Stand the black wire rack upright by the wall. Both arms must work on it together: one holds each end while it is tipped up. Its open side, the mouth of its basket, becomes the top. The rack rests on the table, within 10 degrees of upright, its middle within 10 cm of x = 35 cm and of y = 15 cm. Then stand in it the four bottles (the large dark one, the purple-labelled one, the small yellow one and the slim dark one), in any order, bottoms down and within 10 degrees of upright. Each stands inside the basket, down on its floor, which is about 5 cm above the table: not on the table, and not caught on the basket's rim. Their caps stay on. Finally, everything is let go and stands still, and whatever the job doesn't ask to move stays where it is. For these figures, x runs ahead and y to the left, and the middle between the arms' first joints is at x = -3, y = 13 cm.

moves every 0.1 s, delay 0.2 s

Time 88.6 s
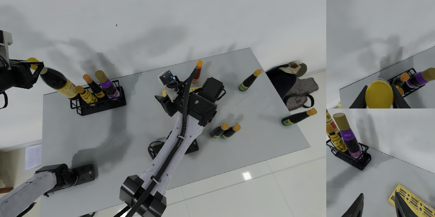C568 R496625318436547561570503571044 L401595328513553584599501484032

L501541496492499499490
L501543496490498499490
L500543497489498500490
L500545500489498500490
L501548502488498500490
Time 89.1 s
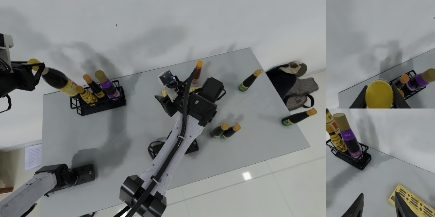C568 R496625318436547561570503571044 L402596328514549586599501483032

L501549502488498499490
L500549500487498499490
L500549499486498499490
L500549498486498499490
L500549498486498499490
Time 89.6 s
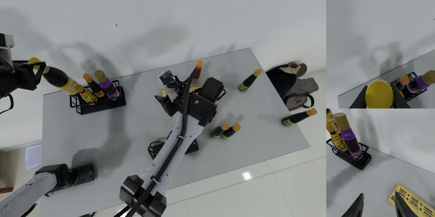C568 R496625318436547561570503571044 L402596329514547587598502483032

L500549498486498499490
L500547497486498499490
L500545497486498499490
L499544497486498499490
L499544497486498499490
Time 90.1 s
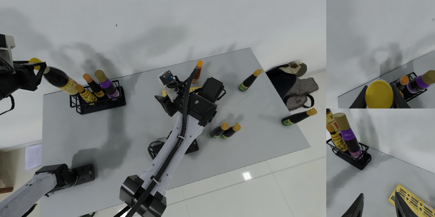C568 R496625318436547561570503571044 L402596329515546588598502482032

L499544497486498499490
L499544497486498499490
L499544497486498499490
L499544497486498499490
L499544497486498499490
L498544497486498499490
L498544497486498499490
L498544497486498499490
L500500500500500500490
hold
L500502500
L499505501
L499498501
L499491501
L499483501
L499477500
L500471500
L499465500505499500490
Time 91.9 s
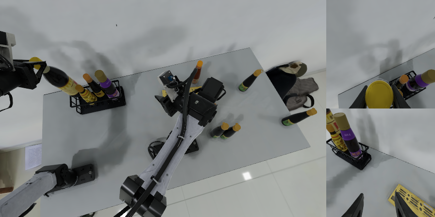C568 R496625318436547561570503571044 L402596329515550585598502482032

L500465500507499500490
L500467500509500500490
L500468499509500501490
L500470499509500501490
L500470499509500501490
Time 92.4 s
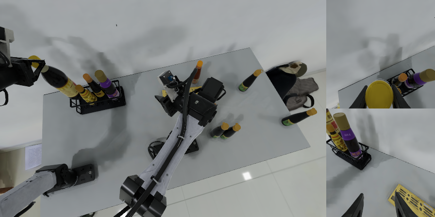C568 R496625318436547561570503571044 L402595329515554583598500482032

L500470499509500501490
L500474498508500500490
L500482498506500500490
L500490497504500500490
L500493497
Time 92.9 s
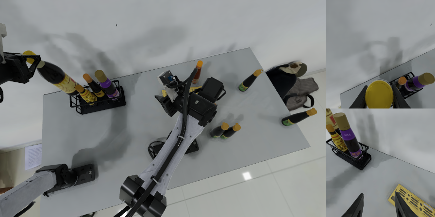C568 R496625318436547561570503571044 L402590330515550585598501482032

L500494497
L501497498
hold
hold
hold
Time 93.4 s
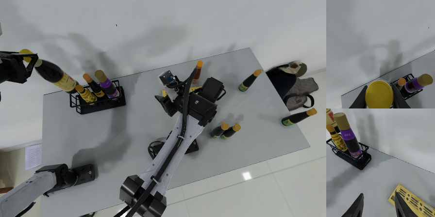C568 R496625318436547561570503571044 L402587329514548587598502482032

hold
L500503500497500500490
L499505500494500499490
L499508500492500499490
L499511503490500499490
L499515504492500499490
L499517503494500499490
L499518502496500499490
